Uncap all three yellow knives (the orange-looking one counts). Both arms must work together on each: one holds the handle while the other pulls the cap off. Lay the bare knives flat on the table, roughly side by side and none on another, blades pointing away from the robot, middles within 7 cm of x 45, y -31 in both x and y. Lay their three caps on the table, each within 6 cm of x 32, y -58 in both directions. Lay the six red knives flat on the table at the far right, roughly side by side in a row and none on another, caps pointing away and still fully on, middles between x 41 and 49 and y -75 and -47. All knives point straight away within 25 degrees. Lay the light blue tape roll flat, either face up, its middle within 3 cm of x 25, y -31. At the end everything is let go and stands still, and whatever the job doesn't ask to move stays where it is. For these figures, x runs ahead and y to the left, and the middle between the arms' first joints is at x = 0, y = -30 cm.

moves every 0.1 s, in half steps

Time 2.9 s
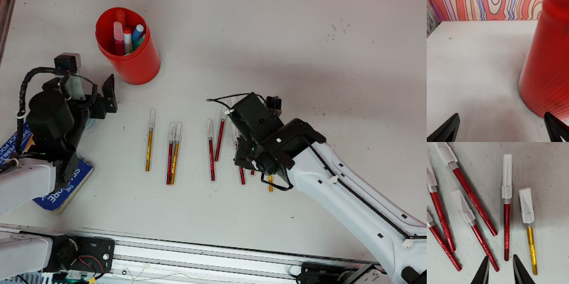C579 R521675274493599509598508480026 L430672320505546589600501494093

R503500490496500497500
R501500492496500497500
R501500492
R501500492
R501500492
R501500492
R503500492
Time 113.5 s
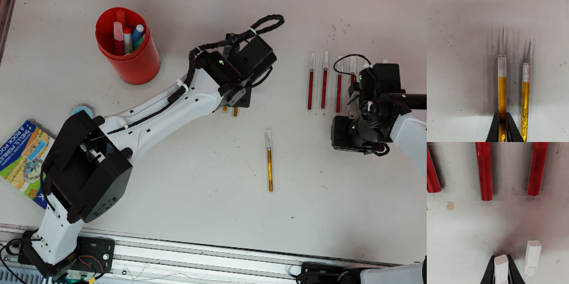C579 R572684284500600499599500489012 L507682314505596528599498489007

R501502494 L489508495499498506494
R501502496 L491506493
L493506493
L493506493
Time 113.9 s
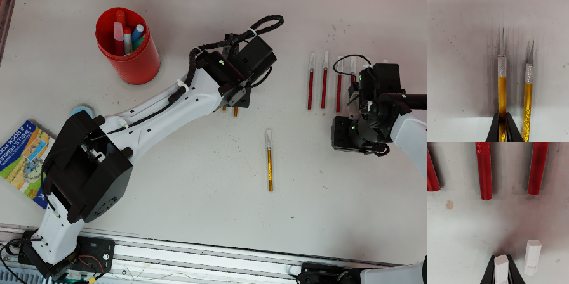C579 R572684284500600499599500489012 L506682314504596529599499490007

L493506493
L493504495
L495504495
L495504495
L493504495
L495504495
L495502495
R500500498498502500515 L495502495499500504515
R500500498498502500515 L495502495500500504515
R500500496498502500513 L495504495500500504512
R496502499 L495502495
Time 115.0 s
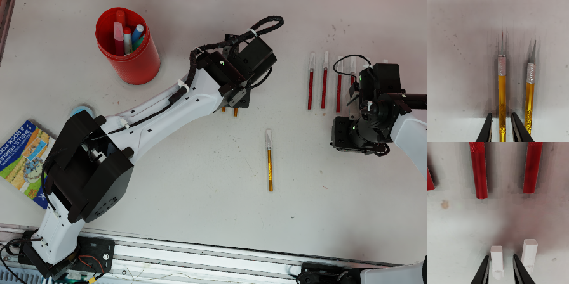C579 R573684284501600499599498489026 L506682314503596529599500490020

R496502499 L495504495
R496502499 L495504495
R496480499 L495484493
R498458498 L495464493
R518434500 L509438473498498500500
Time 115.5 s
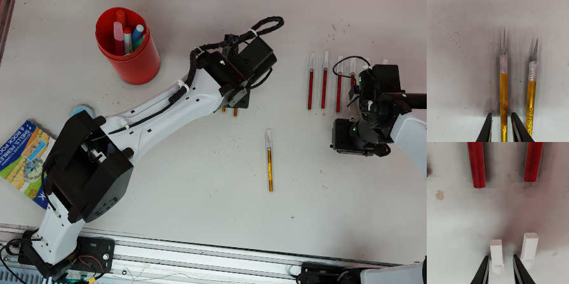C579 R573683281501600495599498490026 L506681314502596528599501490020

R540410511506502503500 L525414455
R552410516510500503500 L548418416502494498500
R554416510510500503500 L560424384501492496500
R531438506510498503500 L564438367503488494500
